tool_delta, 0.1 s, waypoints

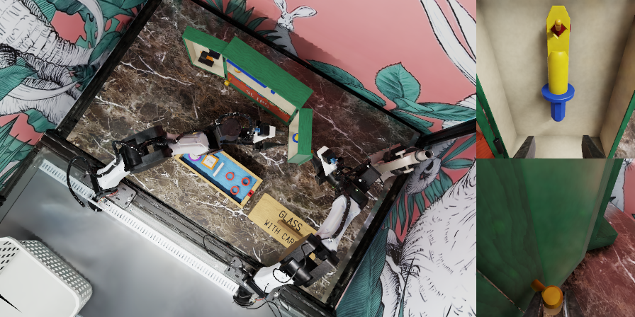R 240 1092 149, -57 38 73, 79 1 61, 16. L 138 1107 204, 99 10 -4, -4 0 -100, 38. Camera 1229, 0 99 12, 100 0 0

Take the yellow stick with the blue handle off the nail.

R500499499500500500495 L503499531501501500501
